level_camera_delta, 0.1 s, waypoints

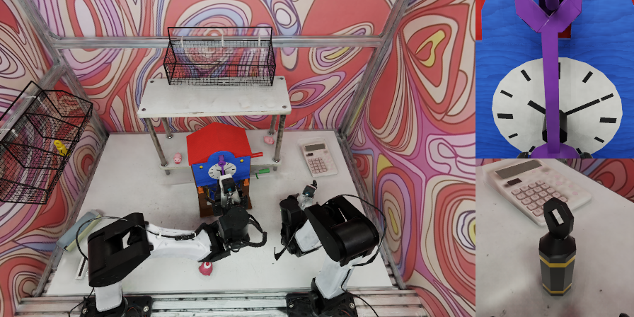R 252 820 461, 49 34 81, 86 0 -52, 68. L -44 647 426, -24 0 97, 97 -1 24, 29. Camera 873, 0 78 63, 100 1 0

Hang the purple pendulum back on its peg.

R500499500500499500501 L501503501500500502471
